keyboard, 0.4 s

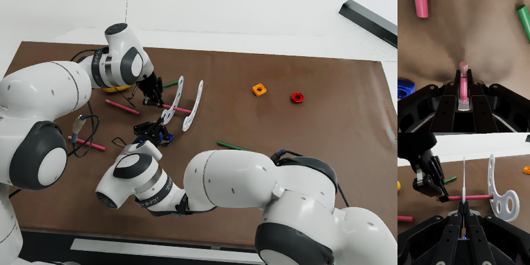R -122 836 507, 31 31 90, 95 -1 -32, 4. L -137 893 618, 26 96 -8, 27 1 96, 11. Camera 929, 1 87 48, 100 -1 0

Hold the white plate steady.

R> x4 L> d4 s1 x11
